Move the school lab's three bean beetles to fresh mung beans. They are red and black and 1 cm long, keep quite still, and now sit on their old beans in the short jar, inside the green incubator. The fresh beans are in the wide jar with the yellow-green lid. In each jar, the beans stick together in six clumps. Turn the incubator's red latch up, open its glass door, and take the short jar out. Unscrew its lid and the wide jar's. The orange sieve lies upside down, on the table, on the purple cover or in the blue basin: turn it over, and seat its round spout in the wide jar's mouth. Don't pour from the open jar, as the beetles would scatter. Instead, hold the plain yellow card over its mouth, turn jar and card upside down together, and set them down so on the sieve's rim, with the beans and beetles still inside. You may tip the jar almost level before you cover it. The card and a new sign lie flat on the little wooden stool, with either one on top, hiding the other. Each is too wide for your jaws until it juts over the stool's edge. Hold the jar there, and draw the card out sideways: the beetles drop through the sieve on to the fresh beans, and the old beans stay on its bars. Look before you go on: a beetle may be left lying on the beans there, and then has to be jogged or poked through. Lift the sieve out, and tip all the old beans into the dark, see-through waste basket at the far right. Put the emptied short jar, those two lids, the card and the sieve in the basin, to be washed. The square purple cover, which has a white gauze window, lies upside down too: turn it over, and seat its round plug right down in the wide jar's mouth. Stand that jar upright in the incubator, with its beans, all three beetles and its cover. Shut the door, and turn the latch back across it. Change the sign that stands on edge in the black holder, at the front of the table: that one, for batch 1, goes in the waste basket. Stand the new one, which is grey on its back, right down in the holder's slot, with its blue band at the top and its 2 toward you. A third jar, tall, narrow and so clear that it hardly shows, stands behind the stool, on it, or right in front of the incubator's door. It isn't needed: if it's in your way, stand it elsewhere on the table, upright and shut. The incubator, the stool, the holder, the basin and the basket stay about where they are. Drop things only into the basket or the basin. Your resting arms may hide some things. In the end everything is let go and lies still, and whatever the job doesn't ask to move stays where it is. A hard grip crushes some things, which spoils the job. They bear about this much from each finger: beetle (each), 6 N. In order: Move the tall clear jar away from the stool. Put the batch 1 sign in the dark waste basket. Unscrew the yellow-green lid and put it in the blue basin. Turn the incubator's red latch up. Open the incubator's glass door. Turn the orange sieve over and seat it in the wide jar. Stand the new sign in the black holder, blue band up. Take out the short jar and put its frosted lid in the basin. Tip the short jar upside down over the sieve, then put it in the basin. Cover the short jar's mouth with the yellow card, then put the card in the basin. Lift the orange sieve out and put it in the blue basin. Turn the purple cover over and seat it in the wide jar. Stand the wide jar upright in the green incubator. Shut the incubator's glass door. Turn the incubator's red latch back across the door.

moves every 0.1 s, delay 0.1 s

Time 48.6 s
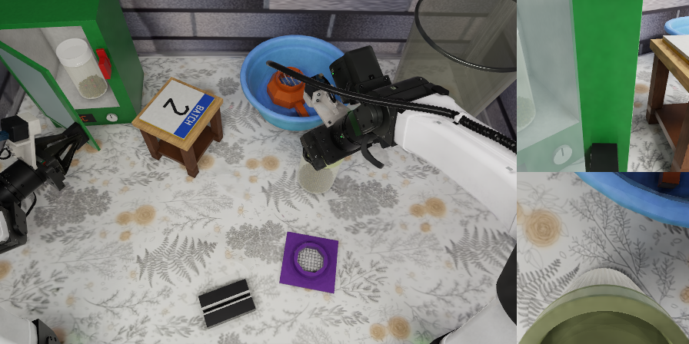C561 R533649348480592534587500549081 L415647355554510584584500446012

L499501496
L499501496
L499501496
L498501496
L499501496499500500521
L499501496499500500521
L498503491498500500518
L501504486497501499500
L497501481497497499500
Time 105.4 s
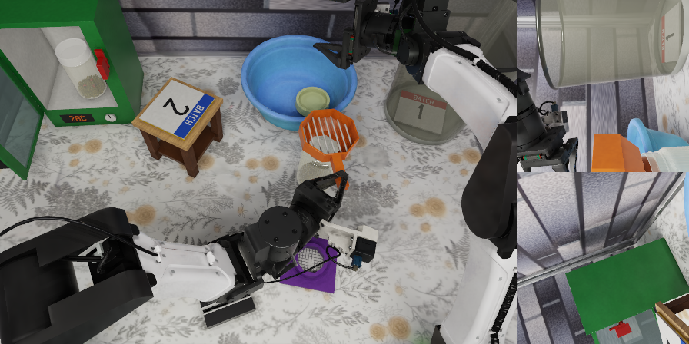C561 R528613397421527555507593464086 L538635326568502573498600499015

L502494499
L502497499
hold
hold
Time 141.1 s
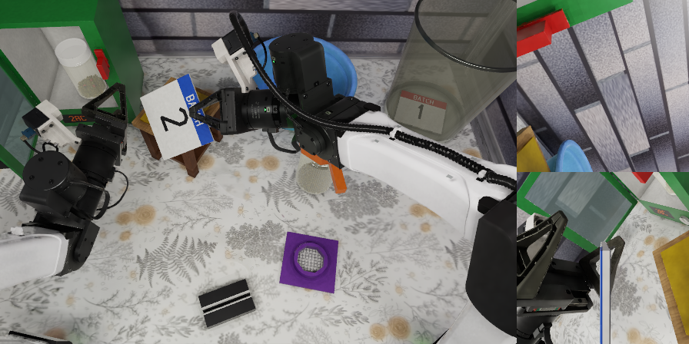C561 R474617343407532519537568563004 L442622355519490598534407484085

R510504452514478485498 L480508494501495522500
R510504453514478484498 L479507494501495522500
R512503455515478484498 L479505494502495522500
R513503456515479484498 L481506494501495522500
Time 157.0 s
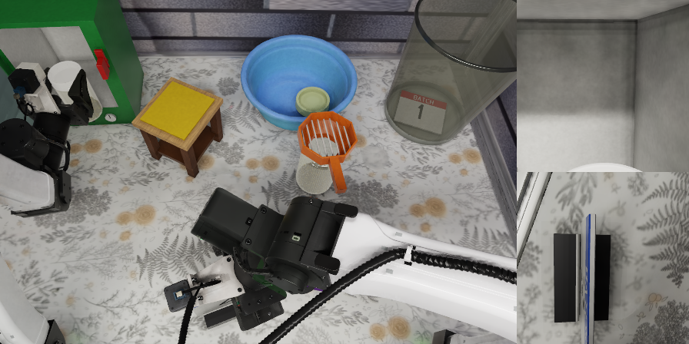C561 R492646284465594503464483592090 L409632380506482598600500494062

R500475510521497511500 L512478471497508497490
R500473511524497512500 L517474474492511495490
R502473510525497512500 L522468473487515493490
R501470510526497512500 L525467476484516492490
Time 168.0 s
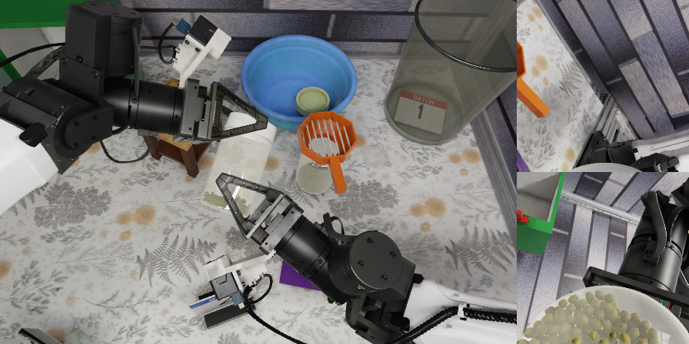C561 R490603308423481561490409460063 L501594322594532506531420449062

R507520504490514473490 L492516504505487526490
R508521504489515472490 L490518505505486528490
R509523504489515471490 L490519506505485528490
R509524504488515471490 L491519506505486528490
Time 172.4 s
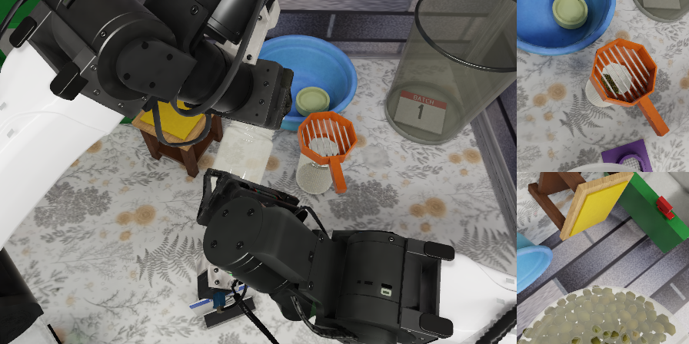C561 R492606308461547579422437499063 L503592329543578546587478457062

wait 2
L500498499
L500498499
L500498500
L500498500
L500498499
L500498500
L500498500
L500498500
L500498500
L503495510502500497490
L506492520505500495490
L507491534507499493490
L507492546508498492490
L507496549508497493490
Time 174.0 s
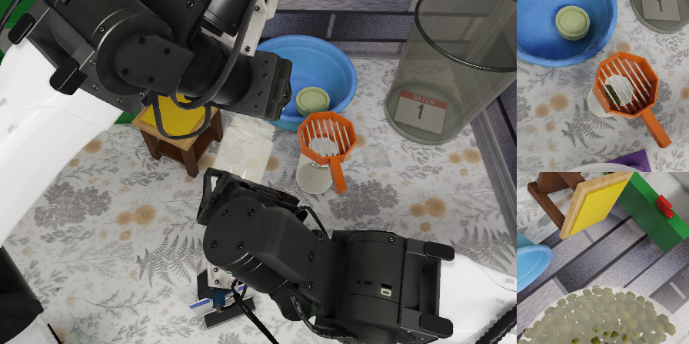C561 R492606308461546580422437499063 L503590334544575550588477457062

L506497549508498494490
L505496548508498494490
L503494550509498493490
L503493537507499494490
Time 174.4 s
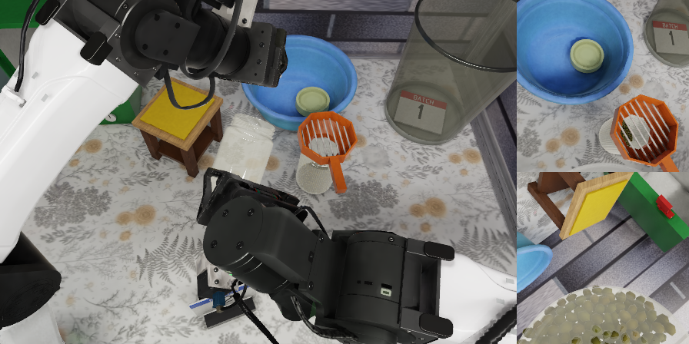C561 R492606308461546580422437499063 L502591348543570557589477460062

L501495537508499494490
L499494539508499495490
L496494547509498494490
L497499539507498496490
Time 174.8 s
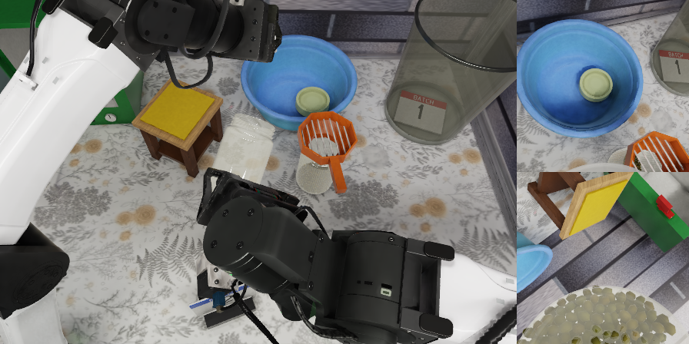C561 R492606308461546580422437499063 L500590359544564563589476462062

L500503539508499497490
L502502540509500498490
L502504544510500498490
L505516546509501501490
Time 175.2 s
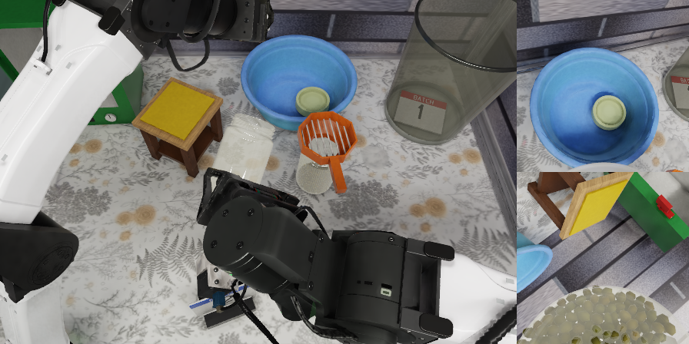C561 R492606308461546580422437499063 L498590370543559569590477463062

L508523544510502503490
L513525541511503505490
L512519530509502504490
L516522529509503504490
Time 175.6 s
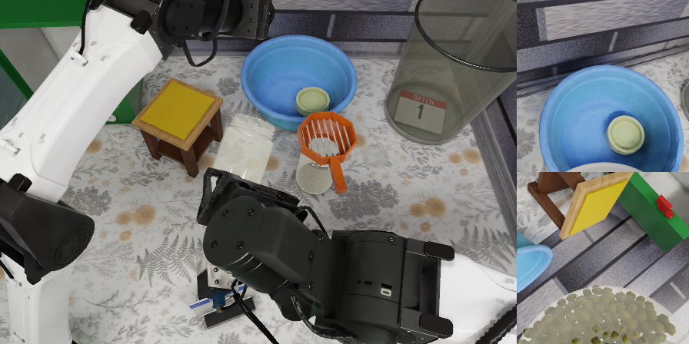C561 R492606308461546580422437499063 L500597381542556572590483461062

L519525528509504505490
L524530531511505506490
L519527525508504505490
L520530523508504505490
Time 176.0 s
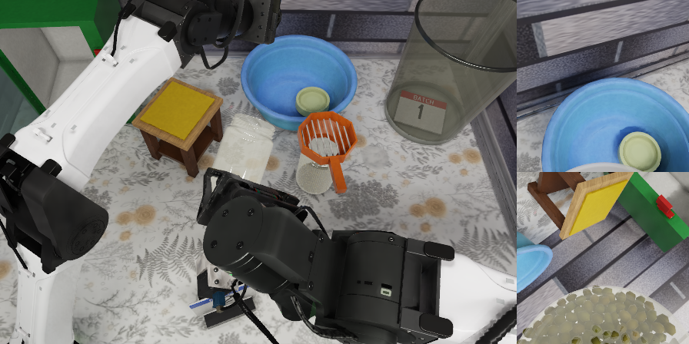C561 R492606308461546580422437499063 L504604388541552575590490457062

L521530522509504505490
L523532526511505506490
L524540527511505507490
L523545526511505508490
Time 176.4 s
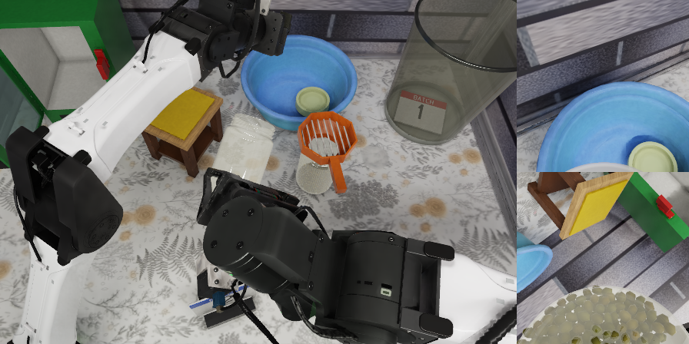C561 R492606308461546580422437499063 L509613394541549577588499453062

L521545525511504507490
L520542522511504506490
L519541520511504505490
L517539518510504505490
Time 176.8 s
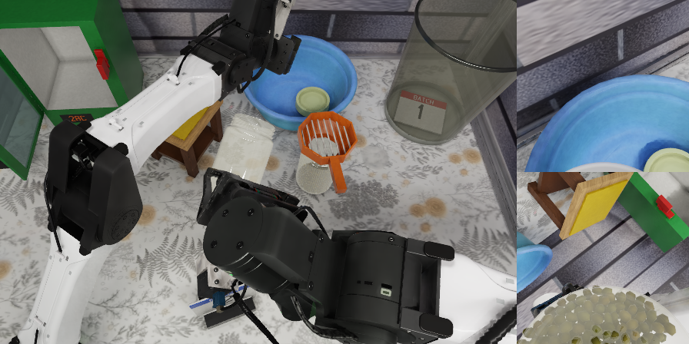C561 R492606308461546580422437499063 L514627399540547578586509450062

L513528513508503503490
L509525510506502502490
L507523506504501501490
L507523506504501500490
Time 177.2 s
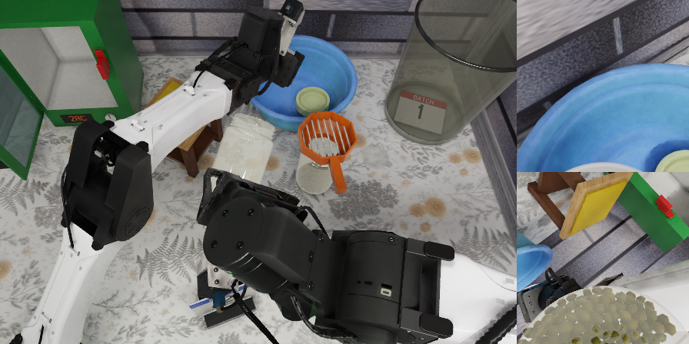C561 R492606308461546580422437499063 L516636402541545580584516448062

L506527505
L506529504
L505526503
L505520503
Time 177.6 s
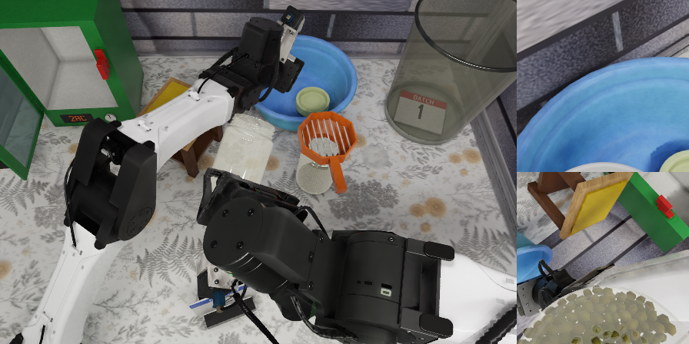C561 R492606308461546580422437499063 L517641403541543580584517448062

L504517503500501500490
L503517503
L502520502499500501490
L501521502498500501490
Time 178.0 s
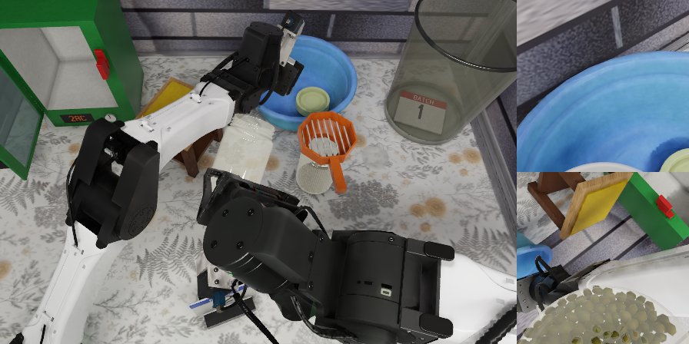C561 R492606308461546580422437499063 L517643403541543581584517448062

L501521502
L501519502
L501518502
L501517502
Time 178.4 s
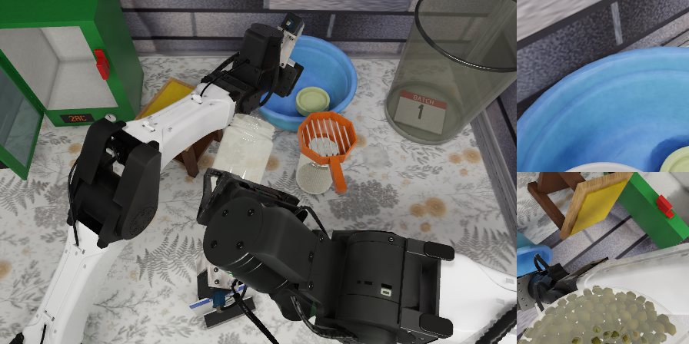C561 R492606308461546580422437499063 L517644403540544580584517448062

L501516502
L501516502
L501514502
L501507501
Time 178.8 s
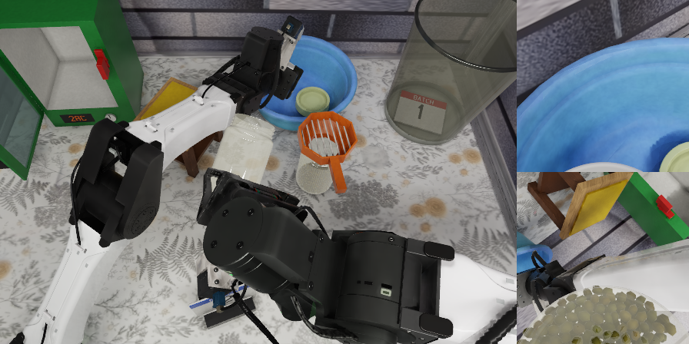C561 R492606308461546580422437499063 L517647403540545580584517448062

hold
L501494501
L500494501
L500495500
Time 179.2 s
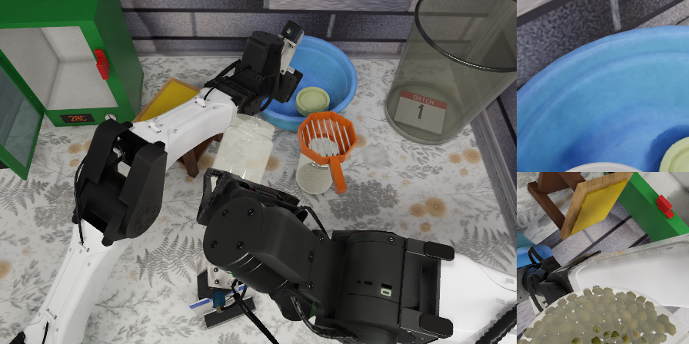C561 R492606308461546580422437499063 L517649403540546580584517448062

L500496500
L500497499
L500497499
L500497500
L500497500
L500497500
L500497500
L500497500
L500498500
L500498500
L500498500
L500498500
L500498500
L500498500500500500524
L500498500500500500524
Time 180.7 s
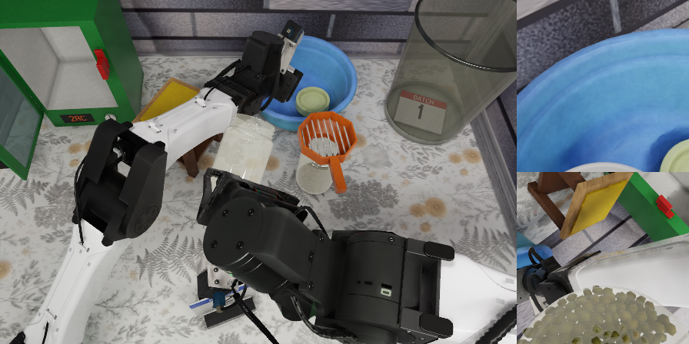C561 R492606308461546580422437499063 L517649403540545580584517448064

L500497499500500500520
L500497499
L498475499500500497500
L495453499501499493500
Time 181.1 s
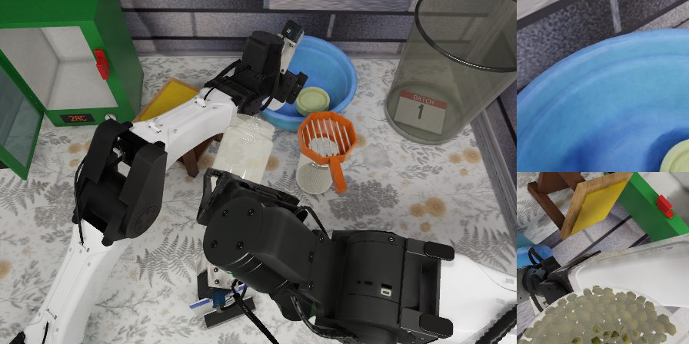C561 R492606308461546580422437499063 L517649403540545580584517448085

L487445497499497488500
L479439496498496484500
L468440495497494478500
L460451494495492476500
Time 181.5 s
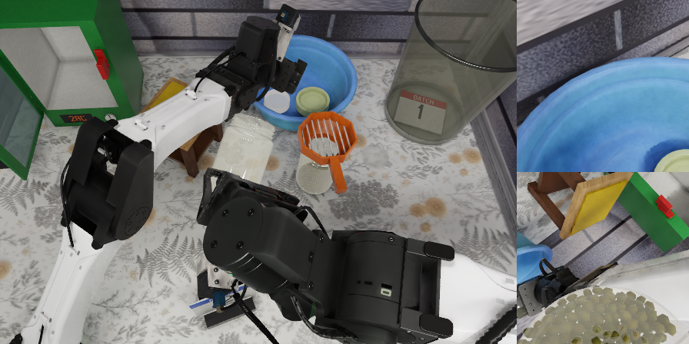C561 R492606308461546580422437499063 L515637402542543580586509450085

L458467491493491475500
L462473488493492475500
L476479490495495480500
L477476487496495480500
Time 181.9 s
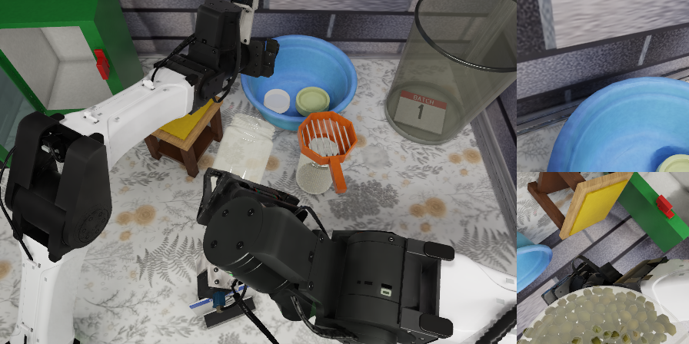C561 R492606308461546580422437499063 L500629400542541581591488459085

L475472485496495478500
L478478485497496482500
L473474485497495481500
L471475483497494480500
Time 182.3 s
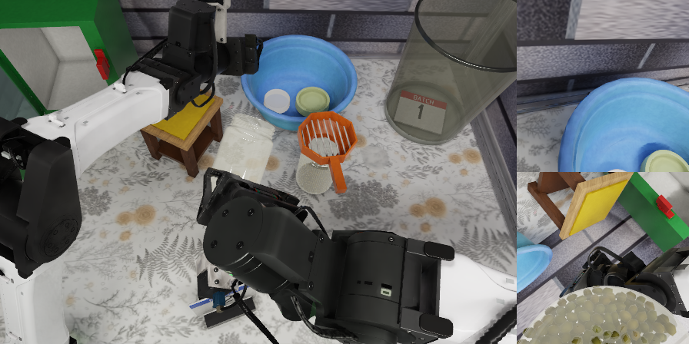C561 R492606308461546580422437499063 L493626396543540581590473466085

L477482484497496483500
L475482482496495482500
L474481479496495480500
L478486480496496483500
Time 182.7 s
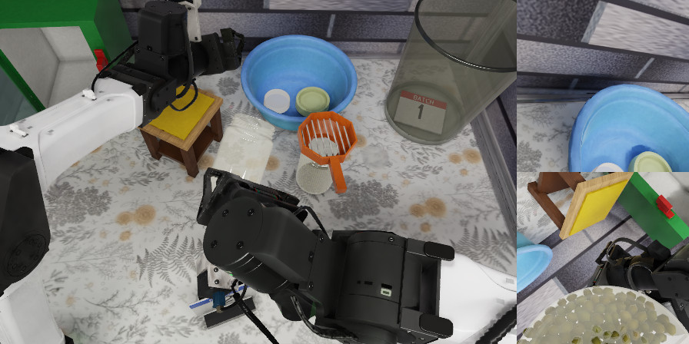C561 R492606308461546580422437499063 L484622390544537582586456474085

L476485478497495482500
L474485477497495480500
L479490478497496483500
L477490477496496482500
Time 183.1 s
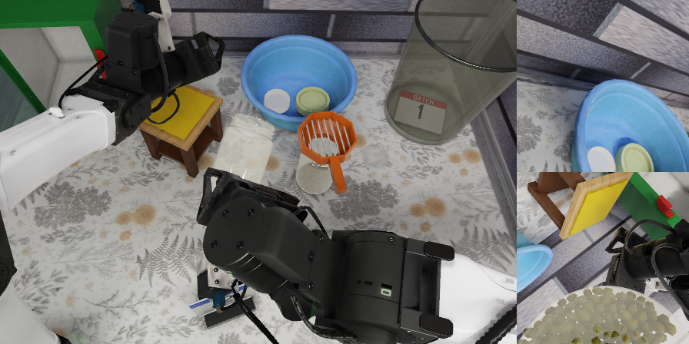C561 R492606308461546580422437499063 L475621383544536582579442483085

L477489474497496480500
L480493476497497483500
L479494474496496482500
L479494472496496481500
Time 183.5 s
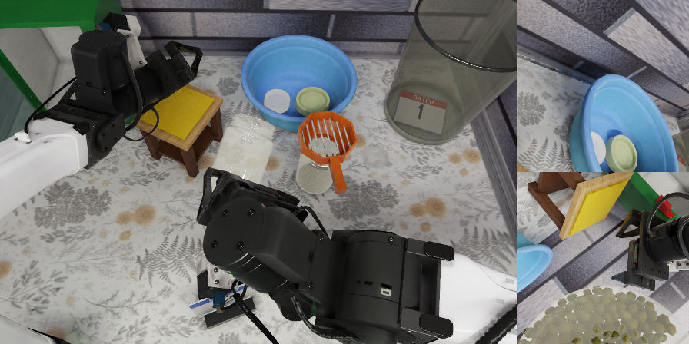C561 R492606308461546580422437499063 L467620375545533583570429491085

L482497473496497483500
L481499471496496482500
L482500470496496481500
L485503473496497483500
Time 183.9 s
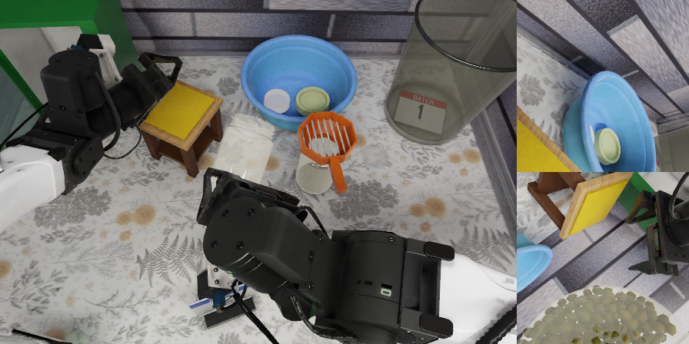C561 R492606308461546580422437499063 L461621366545531584558419499085

L484503472496497483500
L484503470496496481500
L486505471496497483500
L486507469496497482500
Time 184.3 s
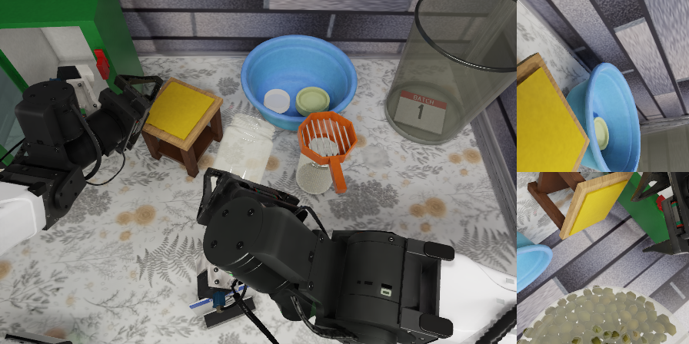C561 R492606308461546580422437499063 L455624357545529584545411507085

L487508469496497482500
L488510471496497484500
L489510472496497484500
L491509475497497484500
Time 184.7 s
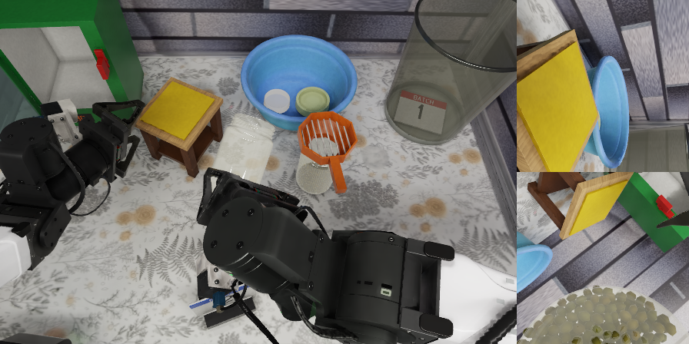C561 R492606308461546580422437499063 L450627347545527585530406514085

L491511475497497485500
L494508481498498488500
L497508488499499490500
L499510494499499491500
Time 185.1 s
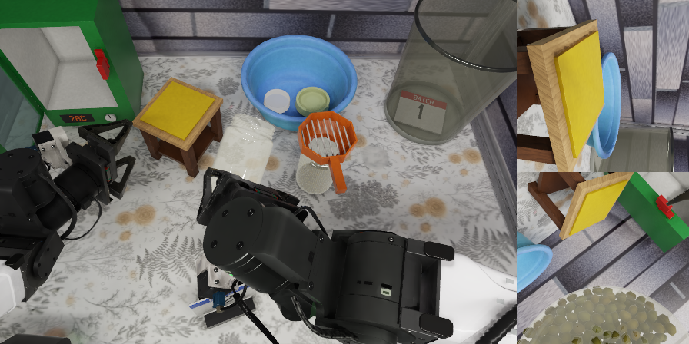C561 R492606308461546580422437499063 L447631340545524586518403518085

L500513495498499493500
L500512497498499494500
L501510500499499496500
L502510502499500498500
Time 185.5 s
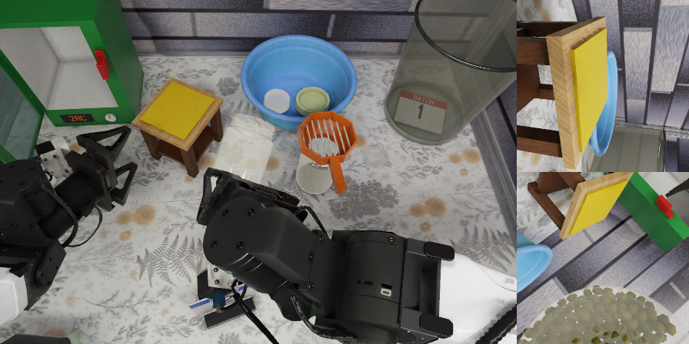C561 R492606308461546580422437499063 L447633338545523586511403520085

L503511504498500500500
L503511504
L503509503
L502505502
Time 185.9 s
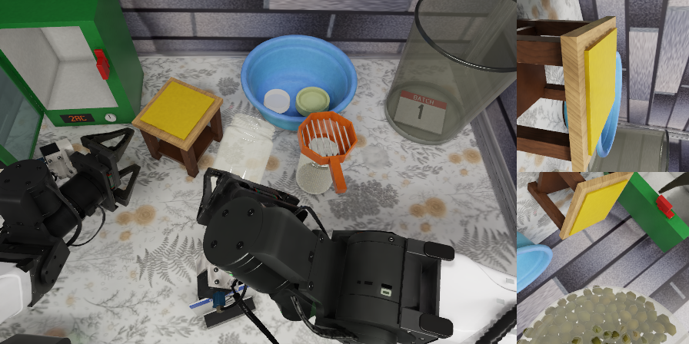C561 R492606308461546580422437499063 L447636339546524586511403522085

L500502502
L500502501
L500503501
L500503500
